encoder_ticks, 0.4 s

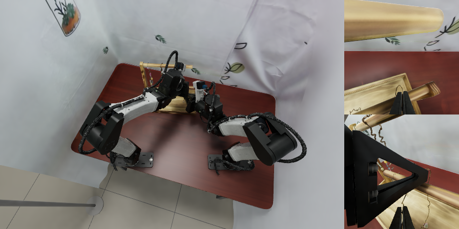R joints 32 76 14 50 -10 19, 288 -14 133, 72 66 -20, 58 -74 -35, 2. L joints -37 80 46 2 -4 -20, 335 -13 158, 71 -46 -53, -38 -89 26, 2. Camera -198 25 862, 46 2 -89, 3 -100 -1
2411,2911,2209,2613,1935,2264,2,1623,2955,2569,2066,2007,1820,2

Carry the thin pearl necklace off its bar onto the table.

2396,2920,2239,2588,1914,2248,0,1639,2967,2599,2045,2027,1843,0
